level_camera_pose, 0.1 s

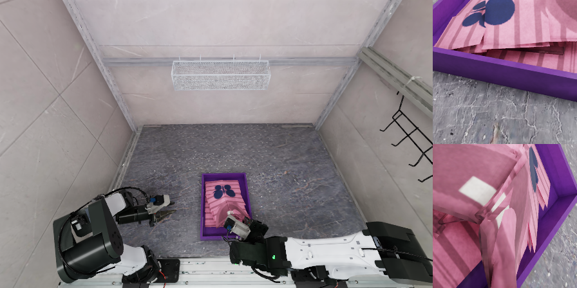R 115 715 205, -15 60 78, 48 -65 59, 12. L -180 714 256, 86 41 31, 32 6 -95, 30. Camera 801, 0 77 64, 100 0 0
R529679301485560578548435559012 L455679314586541531532506405030

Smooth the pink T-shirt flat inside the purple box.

R529679302487558581547432556007 L455679314586540531532506405030
